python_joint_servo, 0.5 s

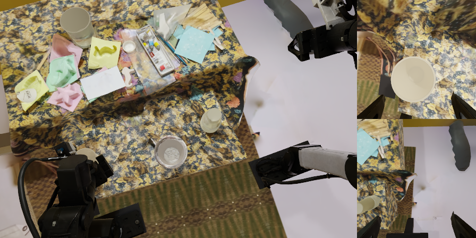R joints -14 78 100 -84 -6 -11, 278 -357 324, 48 0 -88, -2 -100 0, 92. L joints -16 42 35 -52 -14 -22, 200 295 136, 55 10 -83, 18 -98 0, 90. Camera 68 59 848, 24 -9 -97, -33 -94 0
right.servo_j([-0.237, 1.355, 1.737, -1.468, -0.098, -0.186])
right.gripper.move(0.092)
left.servo_j([-0.282, 0.735, 0.614, -0.912, -0.248, -0.384])
left.gripper.move(0.090)

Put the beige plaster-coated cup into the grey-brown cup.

left.servo_j([-0.201, 0.803, 0.557, -0.777, -0.207, -0.314])
